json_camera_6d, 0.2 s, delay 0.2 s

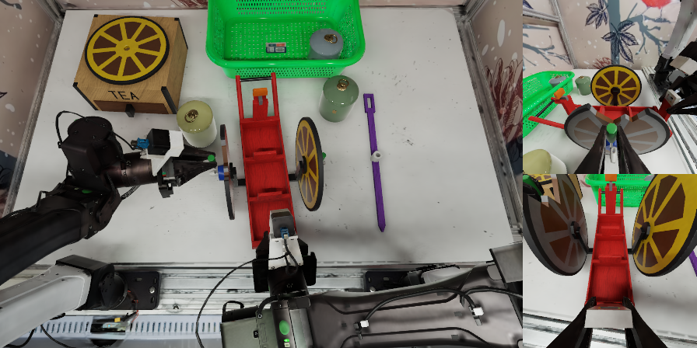R 29 117 588, -11 -52 85, 99 -10 6, 32. L -94 -24 577, 97 -12 22, 18 94 -29, 11. Camera 700, 0 -34 -94
{"right": {"position": [0.029, 0.117, 0.588], "rotation": [-0.054, -0.847, -0.529, 0.993, -0.103, 0.064], "gripper": 0.032}, "left": {"position": [-0.094, -0.024, 0.577], "rotation": [0.172, -0.320, -0.932, 0.183, 0.940, -0.289], "gripper": 0.011}}

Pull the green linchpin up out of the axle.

{"right": {"position": [0.029, 0.117, 0.588], "rotation": [-0.054, -0.847, -0.529, 0.993, -0.103, 0.064], "gripper": 0.000}, "left": {"position": [-0.137, -0.010, 0.587], "rotation": [0.440, -0.473, -0.763, 0.270, 0.880, -0.390], "gripper": 0.000}}
